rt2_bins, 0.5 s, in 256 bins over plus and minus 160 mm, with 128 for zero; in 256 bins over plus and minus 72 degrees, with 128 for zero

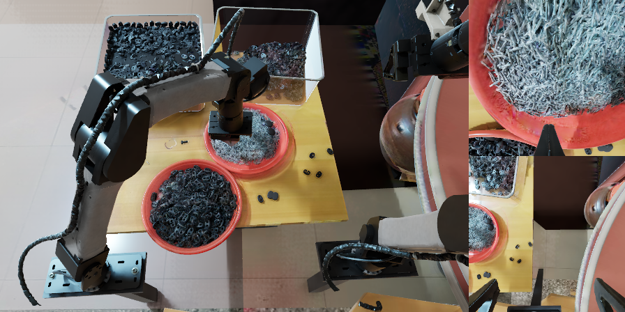R 271 -348 314, 46 -1 -89, 0 -100 1, 93. L 296 -12 63, 2 -2 -100, -10 -99 2, 1. Camera -121 5 714, 50 -3 -87, -6 -100 0

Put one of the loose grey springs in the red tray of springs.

0 128 128 128 128 128 128 0 134 121 122 128 128 128 199
